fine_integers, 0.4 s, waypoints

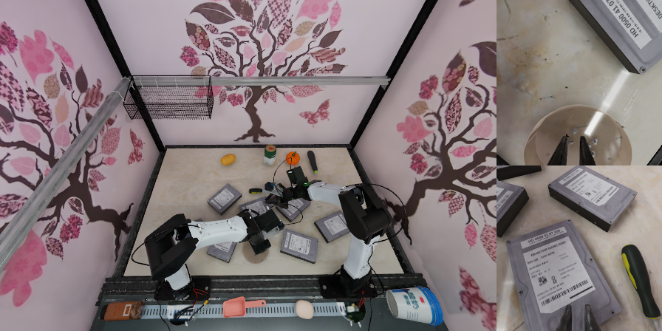R 339 -29 66, 8 78 -62, 100 -7 4, 12. L 155 10 44, 11 -23 -97, -90 -44 0, 13. Camera -128 65 880, 64 -1 -77, -1 -100 0
33923,-2881,6573,-17461,-16550,-8818,1222,15484,1039,4399,25349,-15825,3274,1259

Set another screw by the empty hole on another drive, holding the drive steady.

34009,-2842,6671,-17448,-16559,-8855,1227,15228,1689,2206,25663,-15930,2780,1163
